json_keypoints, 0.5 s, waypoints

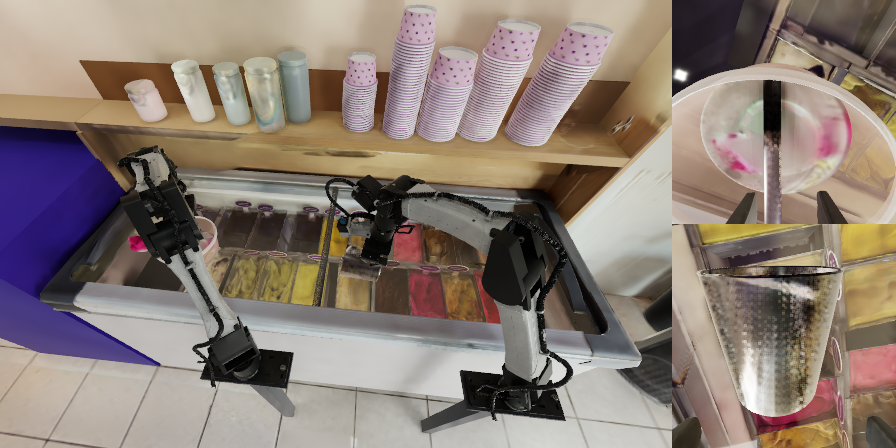R 303 17 135, 10 11 -99, 98 -18 8, 94. L 346 589 127, 0 6 -100, 42 -91 -5, 35. Camera -161 77 783, 64 7 -76, 10 -100 0
{"right": {"points": [291.1, 4.6, 253.4, 246.8, 27.5, 130.3, 358.7, 7.2, 139.1]}, "left": {"points": [346.1, 582.2, 246.4, 357.9, 564.5, 125.2, 334.9, 614.0, 128.0]}}

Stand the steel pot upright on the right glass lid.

{"left": {"points": [353.4, 603.8, 231.8, 366.3, 583.7, 111.1, 342.4, 633.2, 112.8]}}
